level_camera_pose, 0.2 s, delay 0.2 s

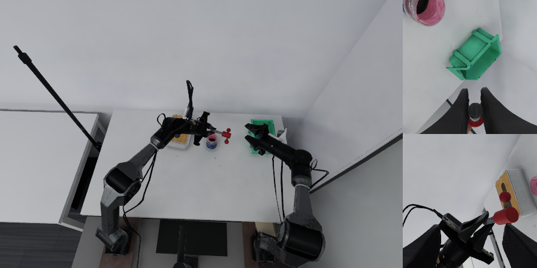R 198 706 455, -63 30 72, 13 95 -29, 55. L 59 776 509, 67 66 34, 29 -66 70, 11. Camera 1006, 1 85 53, 100 -2 0
R549676364437530572513595471055 L515694377567566534529434570011

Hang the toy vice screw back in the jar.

R549676363435528571509595471055 L518685377579548539498440580000
